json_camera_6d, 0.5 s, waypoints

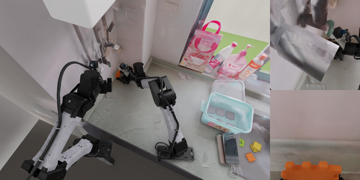R -109 -104 1102, -84 -15 53, 43 -78 45, 54. L -172 -52 754, 3 -45 89, 100 4 -2, 92. Camera 928, 0 -50 -86
{"right": {"position": [-0.109, -0.104, 1.102], "rotation": [-0.343, -0.603, -0.720, 0.426, -0.783, 0.453], "gripper": 0.054}, "left": {"position": [-0.172, -0.052, 0.754], "rotation": [0.025, -0.893, -0.449, 0.999, 0.038, -0.020], "gripper": 0.092}}

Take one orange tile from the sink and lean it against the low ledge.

{"right": {"position": [-0.118, -0.104, 1.112], "rotation": [-0.353, -0.623, -0.698, 0.441, -0.769, 0.463], "gripper": 0.044}, "left": {"position": [-0.172, -0.052, 0.754], "rotation": [0.025, -0.893, -0.450, 0.999, 0.038, -0.020], "gripper": 0.092}}
